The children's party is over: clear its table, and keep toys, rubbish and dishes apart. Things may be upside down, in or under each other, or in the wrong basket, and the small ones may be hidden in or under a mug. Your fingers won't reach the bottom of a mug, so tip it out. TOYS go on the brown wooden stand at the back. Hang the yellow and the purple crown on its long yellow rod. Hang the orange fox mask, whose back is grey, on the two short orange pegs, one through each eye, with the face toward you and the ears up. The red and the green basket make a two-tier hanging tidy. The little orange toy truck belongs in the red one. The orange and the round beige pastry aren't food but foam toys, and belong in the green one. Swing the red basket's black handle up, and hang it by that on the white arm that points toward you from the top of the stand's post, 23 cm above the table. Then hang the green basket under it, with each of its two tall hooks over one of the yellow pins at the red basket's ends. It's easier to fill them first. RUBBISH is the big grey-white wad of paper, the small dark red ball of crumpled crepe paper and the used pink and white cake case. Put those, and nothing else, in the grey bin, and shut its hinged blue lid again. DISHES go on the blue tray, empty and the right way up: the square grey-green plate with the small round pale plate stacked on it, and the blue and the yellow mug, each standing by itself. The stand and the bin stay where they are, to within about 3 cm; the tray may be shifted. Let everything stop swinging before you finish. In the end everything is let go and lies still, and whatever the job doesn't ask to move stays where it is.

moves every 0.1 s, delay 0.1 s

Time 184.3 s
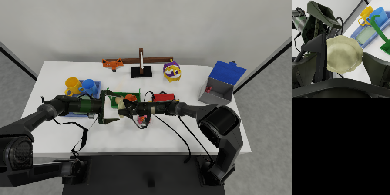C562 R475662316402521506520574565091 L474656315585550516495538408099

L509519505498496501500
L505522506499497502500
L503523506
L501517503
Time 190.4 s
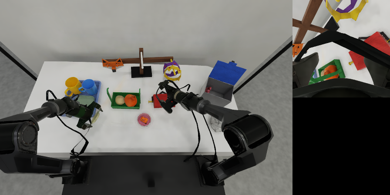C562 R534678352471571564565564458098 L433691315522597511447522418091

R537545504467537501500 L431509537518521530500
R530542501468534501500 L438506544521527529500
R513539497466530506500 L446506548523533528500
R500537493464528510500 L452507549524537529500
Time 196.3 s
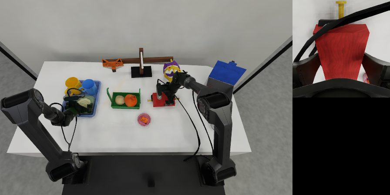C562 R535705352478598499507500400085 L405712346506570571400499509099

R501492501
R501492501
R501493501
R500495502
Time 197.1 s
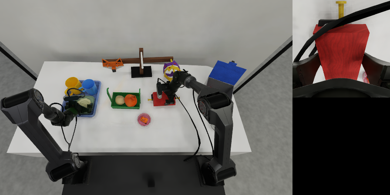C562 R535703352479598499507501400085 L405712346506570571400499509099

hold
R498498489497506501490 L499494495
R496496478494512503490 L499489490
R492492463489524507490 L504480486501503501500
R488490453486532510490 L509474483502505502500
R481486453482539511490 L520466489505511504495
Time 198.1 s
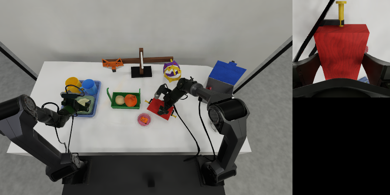C562 R527693330460591489452469418085 L411692346513562578404488525089

R470474470472543513490 L560447508516529512490
R470472471469541513490 L563450502517530511490
R470470471467540513490 L567452498517531510490
R471469472465538514490 L571456491518531507490
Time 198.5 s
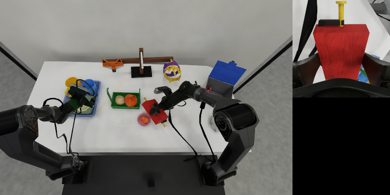C562 R517684321443581487427443462085 L430675350531550581419469550075

R472468474464538514490 L574459486518532505490
R474466477463537514490 L574465477516533502490
R475465479462536515490 L575472469514534501490
R474464482460533515490 L572479459511534499490
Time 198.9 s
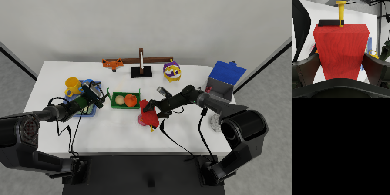C562 R507671313424564488435428525085 L455662344559537572446453569059

R473463485460531516490 L570485452509534497490
R472466490463525515490 L559491450506531496490
R471470494468519514490 L551495450504528496490
R475477497475513511490 L537499457502522497490
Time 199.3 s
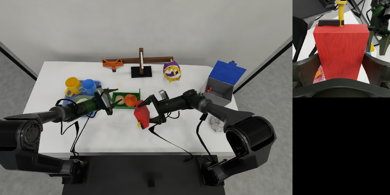C562 R498659310412547491460439569085 L475657331581530551470447579044

R480482499481509509490 L528501463500518498493
R488489500489505506490 L517502475499511498500
R493494501494503503490 L510503484498506498500
R497498501497501502490 L505503490498504498500
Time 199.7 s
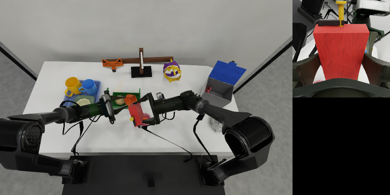C562 R494655309409541492469448580085 L481657324587528540480445581038

R498500501 L504502492498503499500
R498500502 L504502492498502499500
R498500502 L503502493498502499500
R499500502 L503501494
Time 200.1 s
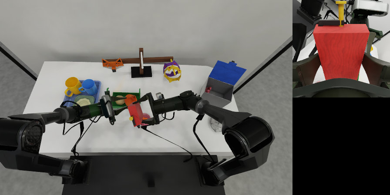C562 R493655309409540492470449580085 L481657323588528539481446582038

L502500496
L501501497
hold
hold
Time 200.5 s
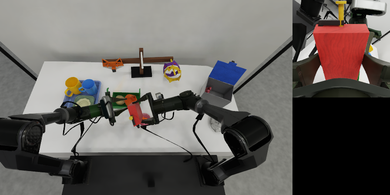C562 R493655309408539491471449581085 L482657322588528538481447583038

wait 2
L507503502499499499500
L513506504
L518507508500498498500
L519506512
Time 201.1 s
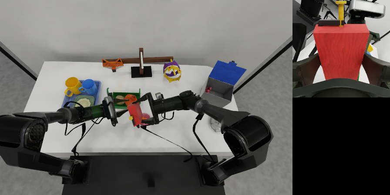C562 R493655309408539491470449581085 L486660321589527536481450585038

L517504514
L515502515502498501500
L508501513502498501500
L503500510502498502500
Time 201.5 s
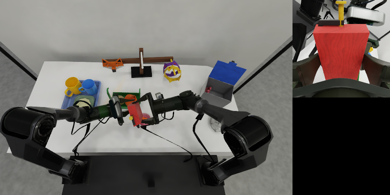C562 R493655309408539491470449581085 L491661323589526536480450585038

L499500508502498502463
L499499508502498502463
L499499508502498501478
L500500504
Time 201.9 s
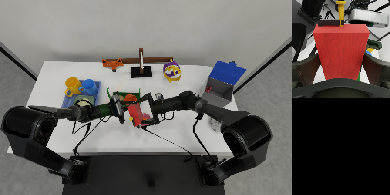C562 R493656309409539490470450581085 L491661325589526538479450584004

L500500502
L500500502
L500500502
hold
hold
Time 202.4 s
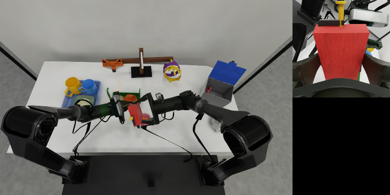C562 R493656309409539491470450581085 L491661325589527538480448583003

hold
hold
R500499500501501500514
R500499500501501500514
R499499500500501500512
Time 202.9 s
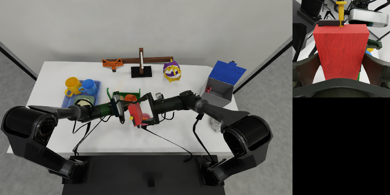C562 R493655310408539491471449581092 L491661325588528538480449584003

R500504499 L500498500
R501505498 L500497500
R501505499 L500497500
R501504499 L501497500
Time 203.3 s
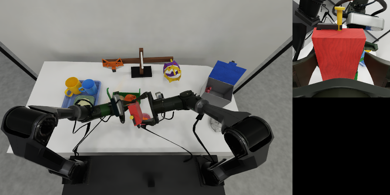C562 R493654310408538492472448580098 L491662325588528538480450584003

R509500499 L501497500
R517497500 L500498500
R526493500
R531490500
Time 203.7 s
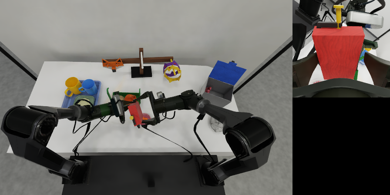C562 R496653311408539493472448581098 L491661325588527538480449584003

R522493497
R512497496
R505499495
R503500495
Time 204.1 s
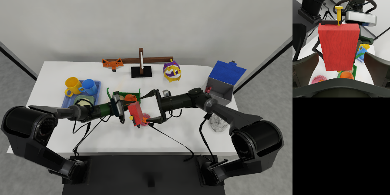C562 R501651311408539493472448581098 L491661325588527538480449583003

R503500496
R503500496
R503500497
R502500498
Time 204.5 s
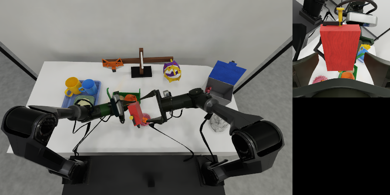C562 R502651311408539492471449581098 L491661325588527538480449583003

hold
hold
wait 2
R511500503505501496500 L492506505501496506498
R522500506510502493500 L483513511502492512498
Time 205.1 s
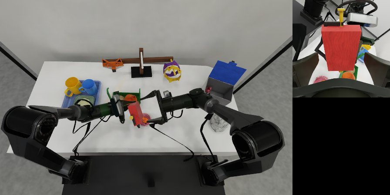C562 R502651310408539492471449581098 L491661325588527538480449583003

R542502512517505487500 L465525516501485523498
R557505517522508482500 L451534518500480531498
R567506519525509478500 L443542511497480538498
R570507518526510476500 L440545502494482541498
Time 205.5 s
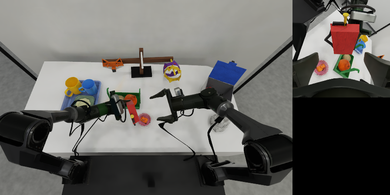C562 R516650313414551504467439572098 L481668330573546551481442579003

R571506515526510474500 L446548488489488543498
R572505513525510473500 L451550477484492544498
R574503510523511472500 L456550475480495546498
R575502508522511471500 L458547480479497548498
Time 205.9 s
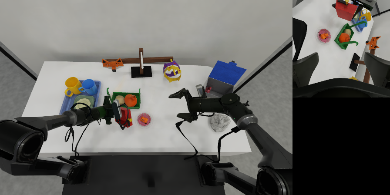C562 R539651316432568528456432559098 L464684327536578550499447585003

R575499505521511470500 L460541490476496548498
R575497503520511469500 L461538495473495549498
R575494498519512468500 L467528497471493545498
R575491495518512467500 L472520496470491541498
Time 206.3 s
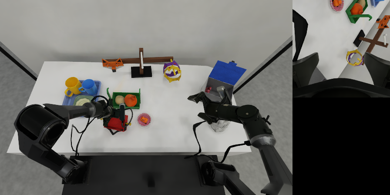C562 R563651315460576551442436550098 L453698325489595528516474595003

R573488490516512466500 L480515492473492532498
R572485486514512466500 L486513489476493526498
R570481481513513465500 L491517489483496517498
R568478477511513464500 L493521491489498511498
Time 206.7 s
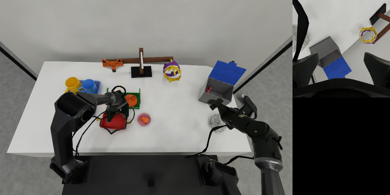C562 R585648310496575566428452550098 L448706325456590501511505599003

R563475473509513463500 L495518492494499506498
R559473470507513463500 L495513494497500504498
R549474471506512466500 L497505497498500503498
R541474473504511469500 L498500498
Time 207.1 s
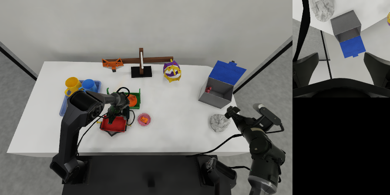C562 R607641298537562570423479560098 L447712324452587494509512599003

R530477479503508475500 L498500498499500502523
R524480484502507480500 L498500498499500502523
R515485492502504487500 L498499498499500502516
R509489498502501492500 L497498498
